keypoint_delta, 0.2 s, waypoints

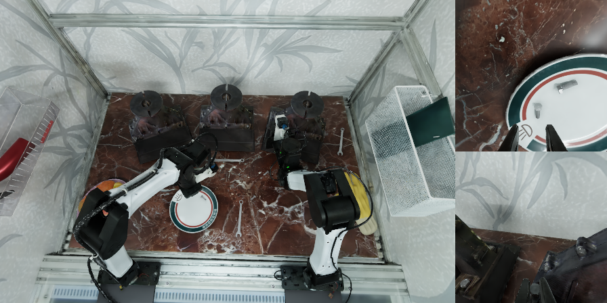R 172 809 501, -15 14 98, 99 -1 15, 10. L -143 866 261, 0 100 0, 53 0 -85, 26. Camera 927, -1 90 43, 100 1 0

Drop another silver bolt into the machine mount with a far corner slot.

R501500499508501501488501499 L501503499500500495495500502
